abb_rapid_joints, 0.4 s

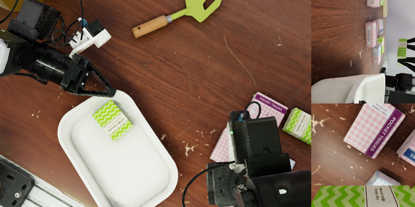R joints 37 88 66 -63 2 4, 229 -133 109, 8 2 -100, 54 -84 3, 63. L joints 2 95 36 -13 71 -13, 262 155 75, 12 -94 -32, -4 -33 94, 4. Camera 157 -6 760, 18 10 -98, 49 -87 0
T_ROB_R: MoveAbsJ [37.4,87.9,66.4,-62.7,2.5,4.5], vmax, fine, tool0;
T_ROB_R: g_MoveTo 62.8;
T_ROB_L: MoveAbsJ [1.8,95.1,35.6,-13.0,70.6,-12.8], vmax, fine, tool0;
T_ROB_L: g_MoveTo 3.6;

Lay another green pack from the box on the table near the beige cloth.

T_ROB_R: MoveAbsJ [22.1,86.9,60.8,-57.4,-3.9,-35.0], vmax, fine, tool0;
T_ROB_R: g_MoveTo 49.9;
T_ROB_L: MoveAbsJ [2.0,95.2,35.3,-13.5,67.7,-12.8], vmax, fine, tool0;
T_ROB_L: g_MoveTo 4.0;
